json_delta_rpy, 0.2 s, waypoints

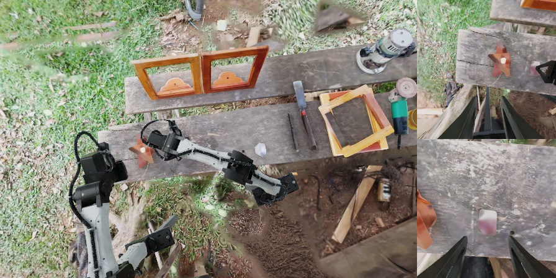R 350 30 67, 16 -3 -99, -19 -98 0, 68. L 339 264 217, 37 -4 -93, -13 -99 -1, 39. Camera 154 -36 1093, 17 -7 -98, -38 -92 0

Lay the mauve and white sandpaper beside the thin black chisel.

{"right": {"position": {"x": -0.5, "y": 2.3, "z": -25.8}, "rotation": {"roll": 0.1, "pitch": 0.0, "yaw": 0.0}, "grip": 0.73}, "left": {"position": {"x": 1.0, "y": -0.3, "z": -2.0}, "rotation": {"roll": 0.2, "pitch": 0.1, "yaw": 0.1}, "grip": 0.42}}
